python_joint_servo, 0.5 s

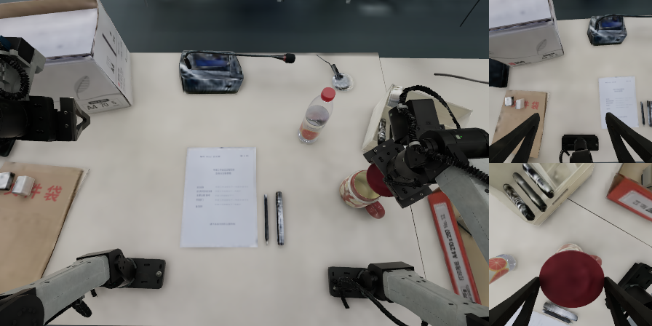R joints 6 76 64 -71 13 65, 239 -324 152, 13 -22 -97, -87 -50 0, 89. L joints 12 77 99 -84 5 11, 273 352 322, 48 1 -88, 0 -100 -1, 94. Camera 54 2 728, 34 2 -94, 4 -100 0
right.servo_j([0.105, 1.334, 1.110, -1.237, 0.234, 1.142])
right.gripper.move(0.089)
left.servo_j([0.205, 1.336, 1.730, -1.471, 0.090, 0.189])
left.gripper.move(0.094)

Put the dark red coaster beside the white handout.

right.servo_j([0.398, 1.449, 1.119, -1.151, 0.241, 1.223])
right.gripper.move(0.048)
